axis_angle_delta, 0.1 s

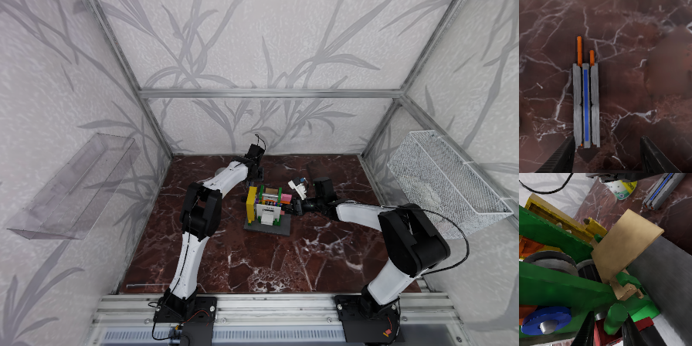R 340 -47 106, 18 88 -44, 58 -45 -68, 26. L 523 79 79, 48 -11 -87, -9 -99 7, 60. Camera -51 61 800, 64 -1 -77, -1 -100 0

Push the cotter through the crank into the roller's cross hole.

right position: 0.7 -0.6 1.2; rotation: 0.25 -0.74 -0.63 2.1; gripper: 2.7
left position: 0.0 0.0 0.0; rotation: -0.53 -0.67 0.52 0.1; gripper: 6.0
